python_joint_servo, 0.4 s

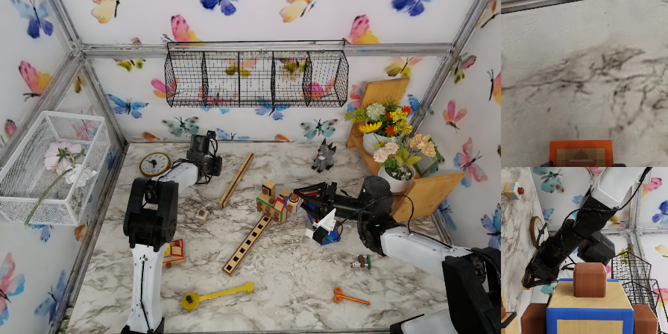R joints 13 84 39 40 -55 -91, 324 -65 229, 32 94 -6, 8 4 100, 31. L joints -10 133 97 -9 3 1, 595 194 53, 70 -17 -70, -23 -97 1, 31. Camera -120 62 867, 65 0 -76, -1 -100 0
right.servo_j([0.225, 1.473, 0.676, 0.706, -0.966, -1.587])
right.gripper.move(0.031)
left.servo_j([-0.177, 2.325, 1.701, -0.150, 0.058, 0.014])
left.gripper.move(0.031)

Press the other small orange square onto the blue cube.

right.gripper.move(0.015)
left.servo_j([-0.263, 2.012, 1.343, 0.134, 0.298, 0.363])
left.gripper.move(0.015)
